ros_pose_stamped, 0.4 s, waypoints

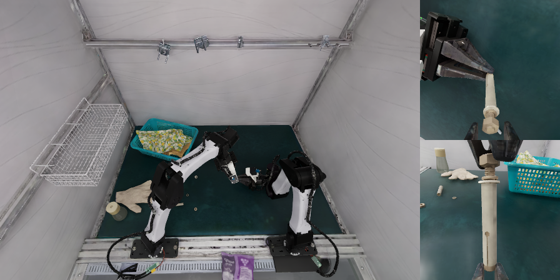R 304 -90 58, 15 98 -10, 99 -15 6, 10. L 307 -44 148, 2 -35 -94, -27 90 -34, 23. Camera -126 68 882, 65 -2 -76, -2 -100 1
right_pose: {position: {x: 0.3039, y: -0.0897, z: 0.0579}, orientation: {x: -0.548, y: -0.499, z: -0.523, w: 0.421}}
right_gripper: {position: 0.0102}
left_pose: {position: {x: 0.3073, y: -0.0436, z: 0.1476}, orientation: {x: 0.135, y: -0.975, z: 0.178, w: 0.016}}
left_gripper: {position: 0.0231}

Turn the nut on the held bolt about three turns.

right_pose: {position: {x: 0.3040, y: -0.0894, z: 0.0578}, orientation: {x: -0.548, y: -0.499, z: -0.523, w: 0.421}}
right_gripper: {position: 0.0000}
left_pose: {position: {x: 0.3065, y: -0.0433, z: 0.1482}, orientation: {x: 0.305, y: -0.935, z: 0.174, w: 0.054}}
